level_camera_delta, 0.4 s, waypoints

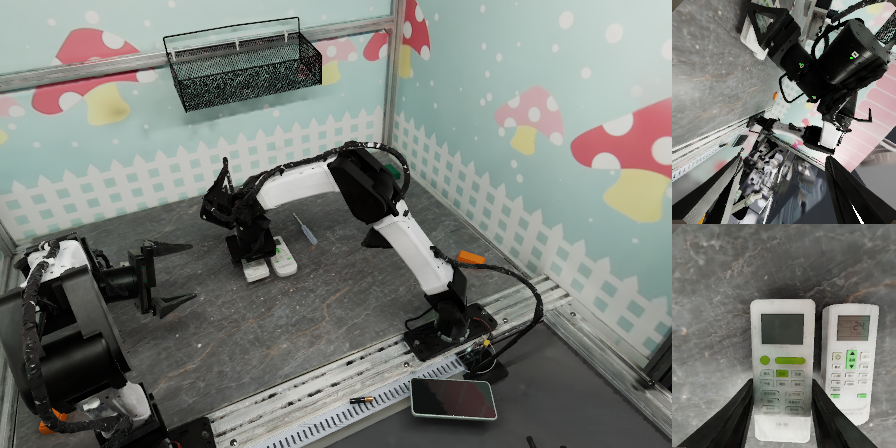R -209 722 759, -13 94 31, 91 -1 42, 54. L -277 556 556, 80 27 53, -2 -87 49, 82. Camera 759, -1 63 78, 100 1 0

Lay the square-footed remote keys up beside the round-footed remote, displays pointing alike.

R501516499498499503489 L500500500500500500501
